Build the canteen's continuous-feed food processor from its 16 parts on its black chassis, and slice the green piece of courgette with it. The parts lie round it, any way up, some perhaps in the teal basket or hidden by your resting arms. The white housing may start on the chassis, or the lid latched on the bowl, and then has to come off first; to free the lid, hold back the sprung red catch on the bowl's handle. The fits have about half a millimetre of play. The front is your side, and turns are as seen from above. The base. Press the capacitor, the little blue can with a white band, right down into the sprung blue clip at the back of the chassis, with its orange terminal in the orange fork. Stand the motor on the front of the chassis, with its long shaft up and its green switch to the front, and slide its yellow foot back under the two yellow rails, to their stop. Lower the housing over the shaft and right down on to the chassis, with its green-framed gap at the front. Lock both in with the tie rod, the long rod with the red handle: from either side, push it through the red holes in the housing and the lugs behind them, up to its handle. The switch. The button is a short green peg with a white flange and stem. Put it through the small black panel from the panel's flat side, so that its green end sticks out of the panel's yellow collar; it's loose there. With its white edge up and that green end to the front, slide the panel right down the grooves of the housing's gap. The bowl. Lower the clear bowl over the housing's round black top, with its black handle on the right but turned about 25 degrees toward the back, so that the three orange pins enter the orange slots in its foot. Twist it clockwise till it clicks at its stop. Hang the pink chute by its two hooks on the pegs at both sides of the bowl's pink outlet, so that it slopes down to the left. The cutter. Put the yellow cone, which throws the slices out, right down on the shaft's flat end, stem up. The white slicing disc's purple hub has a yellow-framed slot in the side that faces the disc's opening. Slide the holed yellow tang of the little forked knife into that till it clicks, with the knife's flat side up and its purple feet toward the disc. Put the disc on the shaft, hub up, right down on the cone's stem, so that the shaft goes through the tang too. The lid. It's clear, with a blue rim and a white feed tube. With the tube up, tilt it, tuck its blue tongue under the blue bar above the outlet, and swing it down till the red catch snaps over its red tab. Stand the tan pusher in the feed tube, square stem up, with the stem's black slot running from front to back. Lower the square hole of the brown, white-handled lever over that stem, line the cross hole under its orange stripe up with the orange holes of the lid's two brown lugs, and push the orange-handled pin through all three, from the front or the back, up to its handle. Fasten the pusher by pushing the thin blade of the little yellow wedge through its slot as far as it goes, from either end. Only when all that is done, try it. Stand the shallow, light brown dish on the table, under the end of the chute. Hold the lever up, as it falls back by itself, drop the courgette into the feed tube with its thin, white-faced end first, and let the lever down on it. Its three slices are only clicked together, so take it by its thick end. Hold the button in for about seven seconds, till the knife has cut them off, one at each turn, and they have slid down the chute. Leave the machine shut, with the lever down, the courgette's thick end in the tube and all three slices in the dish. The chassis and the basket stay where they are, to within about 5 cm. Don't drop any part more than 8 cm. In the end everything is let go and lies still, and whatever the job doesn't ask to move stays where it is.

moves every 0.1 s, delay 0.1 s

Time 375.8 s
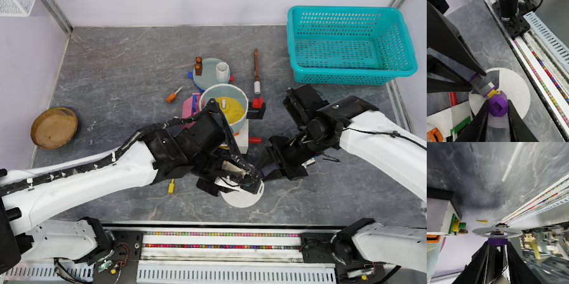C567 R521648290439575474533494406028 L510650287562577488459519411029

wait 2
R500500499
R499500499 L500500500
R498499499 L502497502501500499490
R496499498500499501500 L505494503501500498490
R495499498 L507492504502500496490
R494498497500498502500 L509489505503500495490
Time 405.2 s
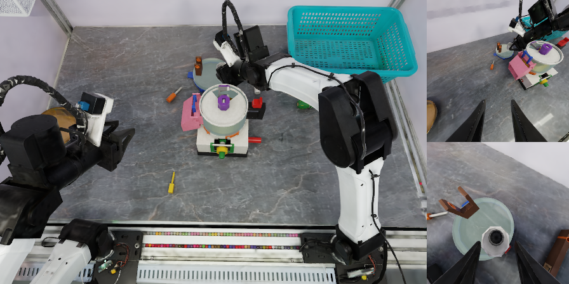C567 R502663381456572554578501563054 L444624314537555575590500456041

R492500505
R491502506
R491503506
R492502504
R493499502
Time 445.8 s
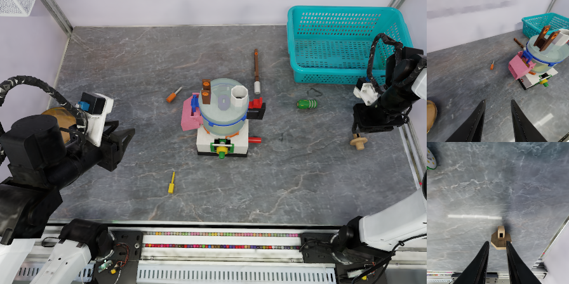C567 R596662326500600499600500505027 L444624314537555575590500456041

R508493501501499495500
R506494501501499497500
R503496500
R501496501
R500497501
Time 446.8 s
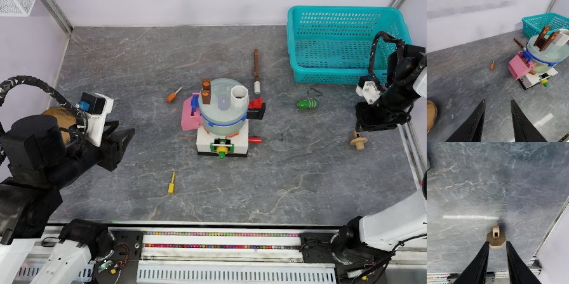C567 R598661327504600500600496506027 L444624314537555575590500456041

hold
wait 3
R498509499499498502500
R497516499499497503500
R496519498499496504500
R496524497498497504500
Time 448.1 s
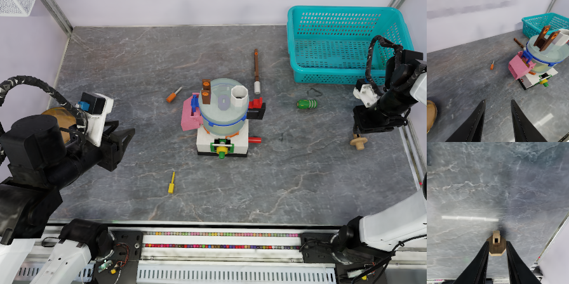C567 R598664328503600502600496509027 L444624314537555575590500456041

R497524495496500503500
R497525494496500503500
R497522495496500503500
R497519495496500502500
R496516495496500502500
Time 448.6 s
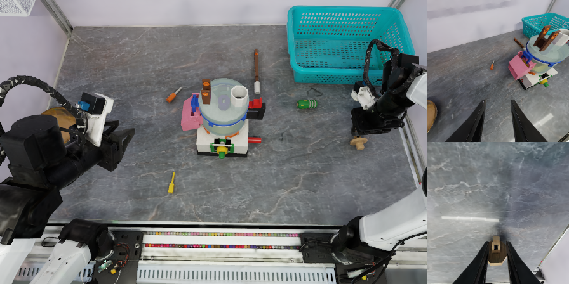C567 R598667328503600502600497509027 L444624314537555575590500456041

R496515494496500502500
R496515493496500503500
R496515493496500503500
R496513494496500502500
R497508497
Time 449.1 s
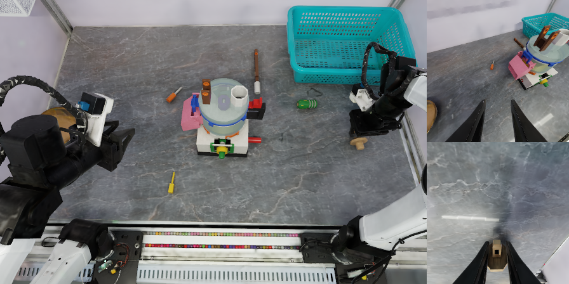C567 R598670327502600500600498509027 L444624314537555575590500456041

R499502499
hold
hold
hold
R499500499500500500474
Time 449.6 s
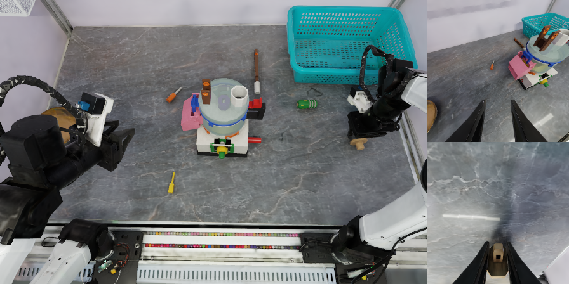C567 R597671326501600499600499509027 L444624314537555575590500456041

R500500500500500500474
R500499500500500500489
R500499500500500500489
R500499500500500500489
R500489500
R500479500
R500470501
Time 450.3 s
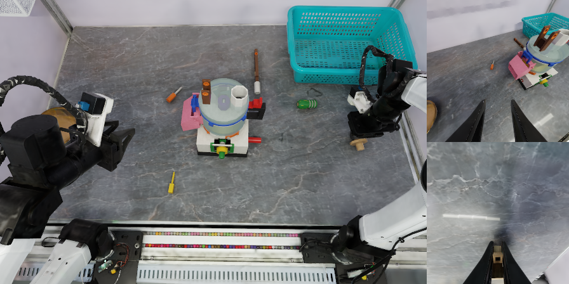C567 R597671326501600498600499509013 L444624314537555575590500456041

R501461503
R501466504
R501475502
R500484500
R500488500
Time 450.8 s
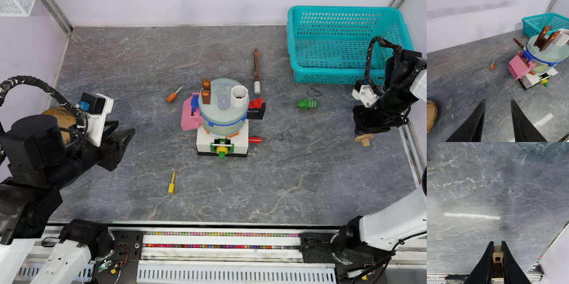C567 R597664326501600498600500509013 L444624314537555575590500456041

R501489503
R501491504
R501495503
R501499502
hold
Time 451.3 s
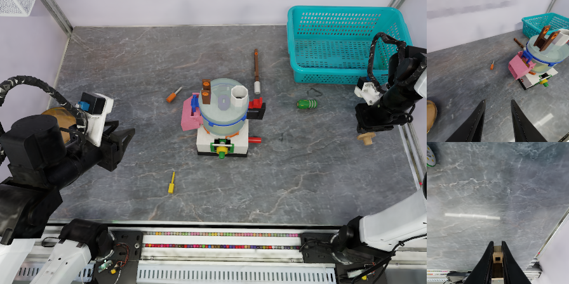C567 R597661326501600499600499509013 L444624314537555575590500456041

hold
R502486503507500500490 L506501502504504498500
R503471506513501501490 L512502504508508496500
R503465507516501501490 L516504505509510495500
R495462507518501501490 L521504506511512495500
R487465506517500502490 L526500509513514494500
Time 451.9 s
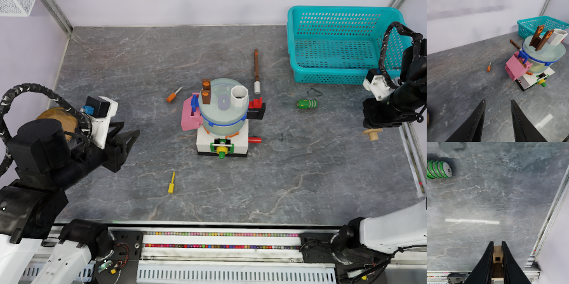C567 R598652327502599511600497507013 L447627314542551575587499452041

R482469506516500503490 L527499509513514494500
R476471507516500503490 L530497509514514494500
R470474507516501503490 L531497510514514494500
R467475508516501503490 L532499511514513494500
R477484508512502503490 L523497509511510495500
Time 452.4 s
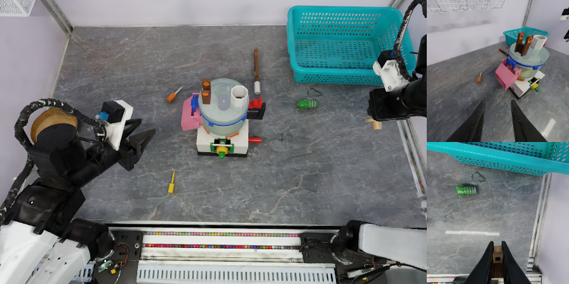C567 R591637329502594533600495507013 L456629317556539573579500439041

R476484509512503503490 L522494508512509494500
R473485510513504503490 L523494508513510494500
R466480510515503502490 L528497508514512493500
R476483510514504501490 L523496506512510495500
R478482512514505501490 L522494506512509494500
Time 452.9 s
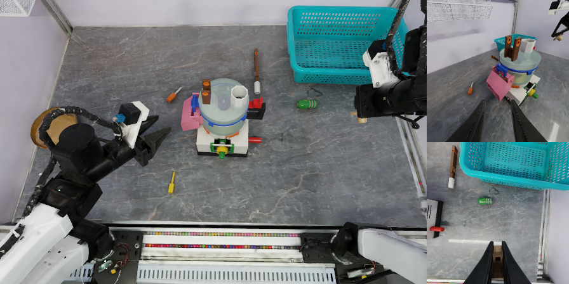C567 R578628329499588547600497508013 L465633320566529569572502430041

R475484513514506501490 L522490505515510493500
R467482513516505501490 L525492505515512493500
R475485513514505501490 L519494502512510494500
R477483513515507501490 L512488499511507495500
R475482515516508501490 L507485497510504496500
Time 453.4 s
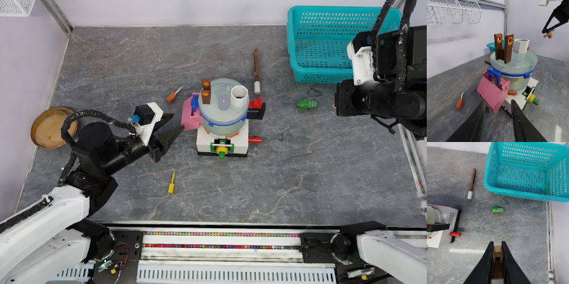C567 R566621330498581559600497508013 L472635323574520564565504424041

R465479514518507502490 L505490496506503498500
R475482514516507502490 L504498496503503499500
R476482515517508503490 L503501496
R473481515518508503490 L502502496
R464479514519507503490 L501503498
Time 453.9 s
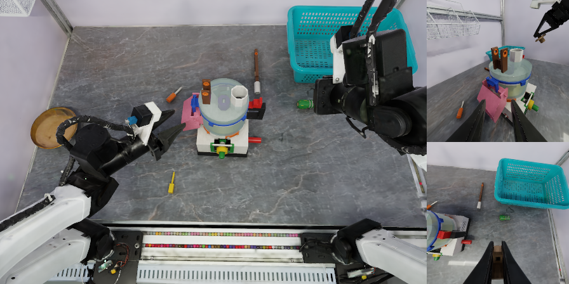C567 R554616331499572569600496506013 L473631323576513563563508423041

R472482513517507503490 L501502499
R473483515517509503490
R469484516518509503490
R459483515520507503490
R469484515518507504490
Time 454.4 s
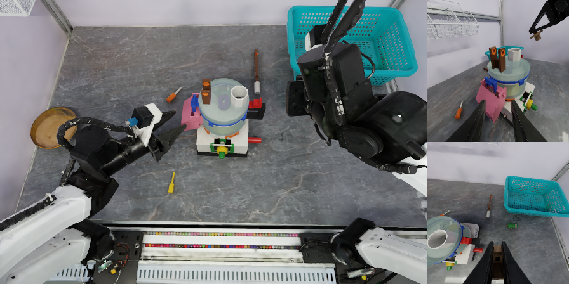C567 R540611331499561579600494505013 L473631322577513563562508422041

R471483515520509505490
R468482513522509506490
R459485511523508505490
R460490510523508505490
R467491510523509506490
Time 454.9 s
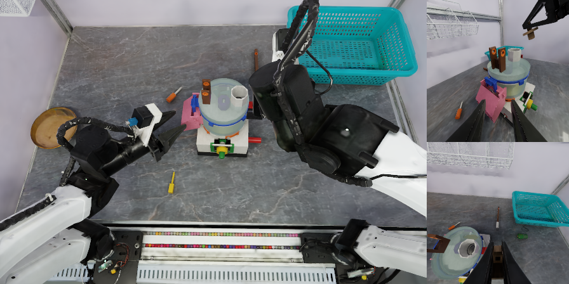C567 R525607333499545589600494504013 L473631322577513563562508422041

R474491508522509506490
R479489507520508506490
R487489506515507505490
R490493505514506505490
R491497503513505504490
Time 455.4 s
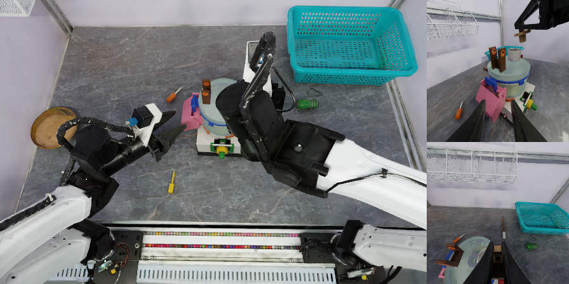C567 R515606334502528596600496499013 L473631322577513563562508422041

R490502502513504503490
R489502502512504503490
R490500502512504504490
R490499501512504505490
R491500500511504505490
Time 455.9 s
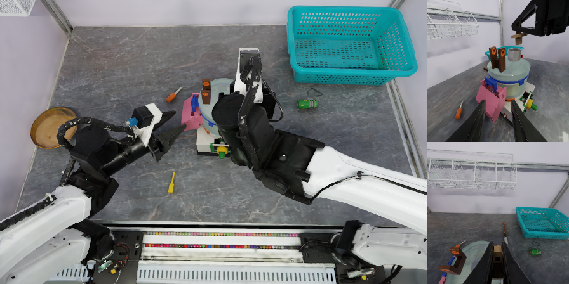C567 R512607335503517598600496497013 L473631322577513563562508422041

R493500500509504504490
R496499500507503504490
R499498500505503504490
R500500499504503503490
R500502499503502502490
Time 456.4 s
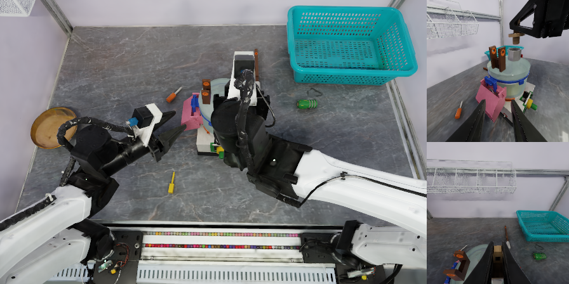C567 R510607335504510599600498496013 L473632322577513562562508422041

R500503499502502502490
R499504499502502502490
R499502500
hold
hold
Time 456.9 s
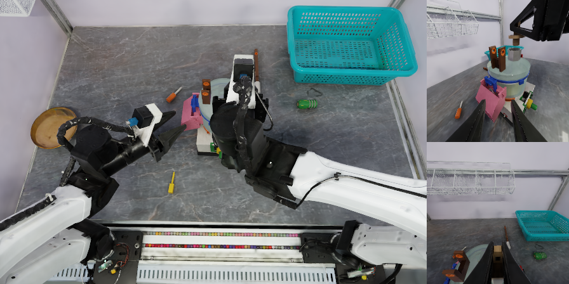C567 R510608335506509599600499494013 L473632322577513562562508422041

hold
hold
hold
hold
R500504503501499498490
R500509505502499496490
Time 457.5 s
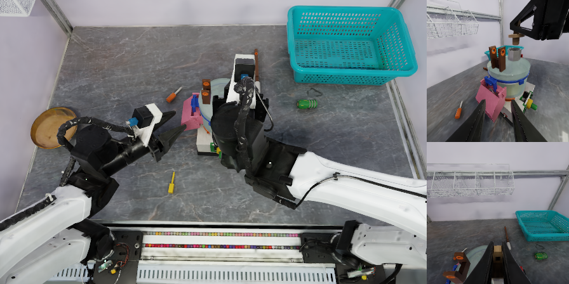C567 R510607335506508600600501494013 L473632322577513562562508422041

R500511505502499497490
R498511504
R498507503
R498506503
R499505503
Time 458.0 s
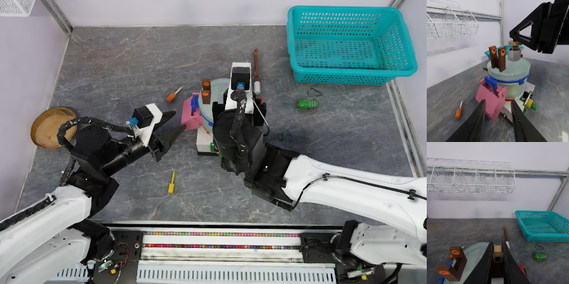C567 R510612335506506600600497494013 L473632322577513562562508422041

R499506503
R499507503
R499507503
R499505503
R499502503
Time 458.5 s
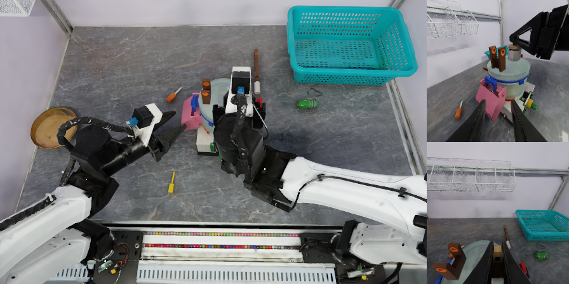C567 R510614335506506600600497494013 L473632322577513562562508422041

R499500503
R499501503
R499501503
R499501503
R500501503
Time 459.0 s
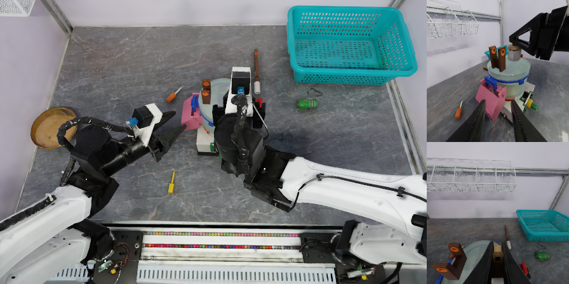C567 R509614335505505600600498495013 L473632322577513562562508422041

hold
hold
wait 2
R500502500
R500504500
R500503500
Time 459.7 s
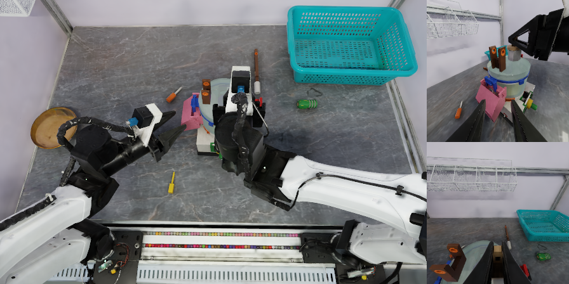C567 R509615336505506600600498495013 L473632322577513563562508422041

R501503500
R501502499
R501502499
R501502500
hold
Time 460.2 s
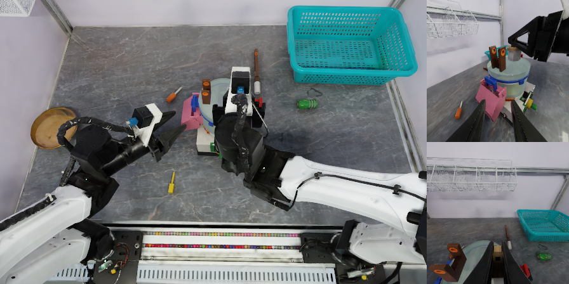C567 R509615336505505600600498495013 L473632322577513563562508422041

hold
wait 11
R500501500499500499514 L492507511495496504500
R500500500500500500514 L484514523491492507500
R500500500500500500512 L483516525490491508500
R499498493 L478521527488490510495
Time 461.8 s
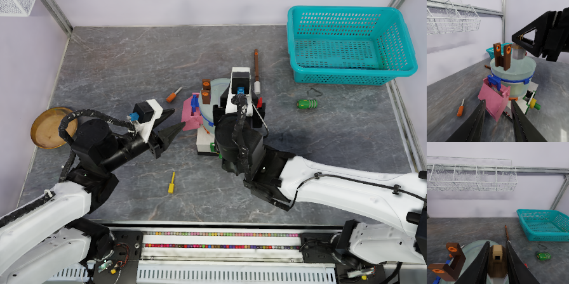C567 R509616336505506600600498495025 L472633326574518565565507424041

R498498485 L476525526486491511495
R498497482 L476524525487492511495
R500497478 L475526526485493511495
R502495476 L476529525484493512495
R503493478 L477527523485494511500
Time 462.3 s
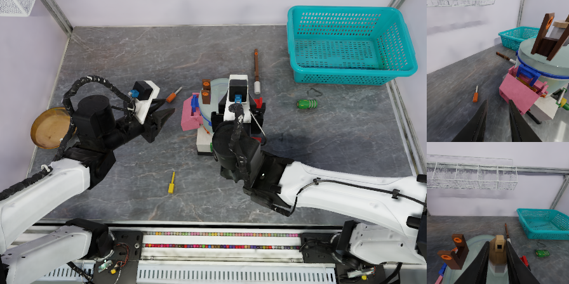C567 R508617332504506600600496496025 L463640338563537568573504431033

R514481485497500499500 L478528522485494511500
R525469491493498497500 L479530521484494511500
R529463495492497497500 L481528519485495510500
R530466505488495496500 L484532519483495511500
R529477516484494493500 L487535520481495512500
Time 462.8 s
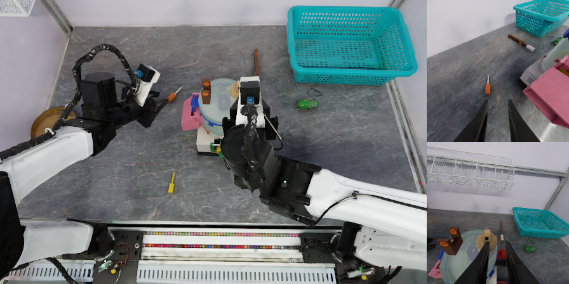C567 R516611327504512599599490497025 L457649349552556565577502437031

R520489514485494493500 L490530515483496510500
R516498517483493495500 L494531511483496510500
R514502520482493496500 L497533507482495510500
R512499521484494499500 L500531507484496510500
R511502525484495501507 L500524500488497507500
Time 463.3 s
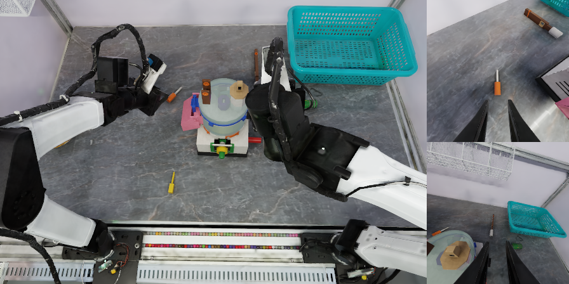C567 R528610336505533594598480502025 L455659358540573556581501441031

R506509525483494501507 L497515494492498504500
R504510525484494501500 L495508493494498502500
R503511527484495502500 L497505495496499501500
R500512527484495504500 L498504496496499500500
R498510526486496504500 L498503497497499500500
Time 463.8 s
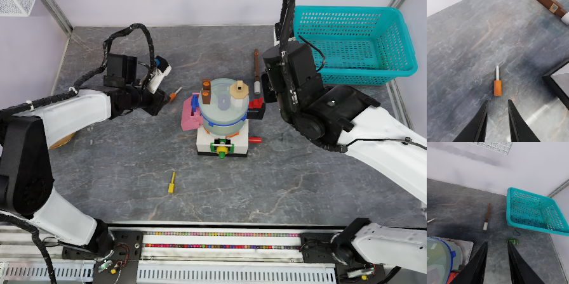C567 R535619347507555583598479506032 L455663358536578551581501442031

R497514526485498505500 L498503497
R495516525485498505500 L499503498
R495514524487499506500 L500502498
R494518521486501507500
R492521519486502508500
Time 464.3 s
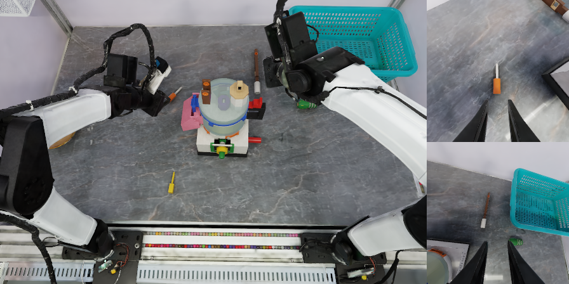C567 R538631358507573568598482509032 L455663357536579550582500442031

R491517518487502508500
R490522515486504508500
R488524513486505508500
R487521511488505508500
R485525507487506508500
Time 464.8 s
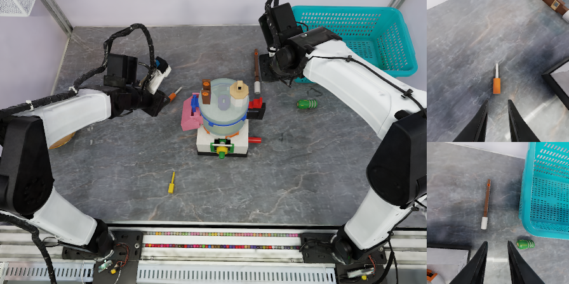C567 R537645365506586551599489507032 L455663357536579550582499442031

R485523504487506508500
R485520504489506508500
R487513502491505507500
R488508499493505506500
R488504500495504506500
